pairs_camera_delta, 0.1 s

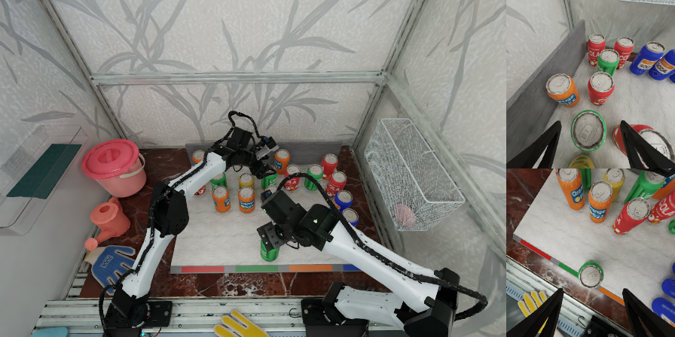R 64 186 717, -25 26 94, 86 -39 33, 80. L 66 -15 941, 77 18 61, 33 71 -62, 77. Camera 877, -1 -64 -77

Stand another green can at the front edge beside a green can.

R: position x=+5 y=+10 z=+6 rotation rx=-2.0 ry=+1.5 rz=-1.2 grip=+1 | L: position x=-1 y=-2 z=-1 rotation rx=+0.2 ry=-0.1 rz=-0.2
